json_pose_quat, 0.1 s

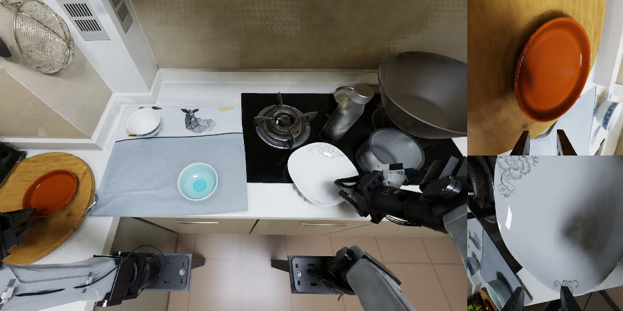R 194 -260 93, 50 38 -78, -61 -48 -63, 34. L 118 522 86, 63 3 -77, 77 -3 63, 26. Camera 39 10 554, 48 2 -88, 1 -100 -1
{"right": {"position": [0.194, -0.260, 0.093], "rotation": [0.298, -0.848, 0.411, -0.152], "gripper": 0.034}, "left": {"position": [0.118, 0.522, 0.086], "rotation": [0.225, 0.673, 0.658, 0.251], "gripper": 0.026}}

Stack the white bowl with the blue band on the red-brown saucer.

{"right": {"position": [0.219, -0.245, 0.105], "rotation": [0.264, -0.865, 0.403, -0.142]}, "left": {"position": [0.155, 0.491, 0.104], "rotation": [0.220, 0.679, 0.648, 0.264], "gripper": 0.027}}
